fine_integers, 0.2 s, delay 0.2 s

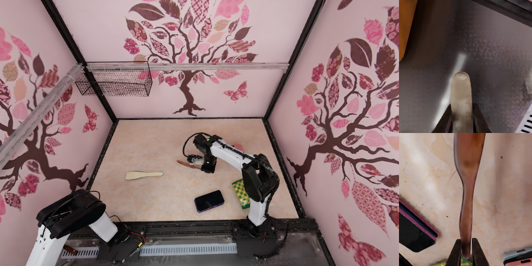R 274 -106 89, 0 -1 -100, 96 -28 0, 11. L -204 462 48, -7 25 -97, 94 34 2, 19. Camera -127 -41 893, 64 -2 -77, -3 -100 0
27416,-10569,8874,25080,18864,-115,1064,-20366,46214,4795,-16794,-23997,-2435,1948

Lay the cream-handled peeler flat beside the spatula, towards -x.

27407,-10572,8851,25081,18867,-136,0,-20406,45989,5137,-16656,-24200,-2158,137
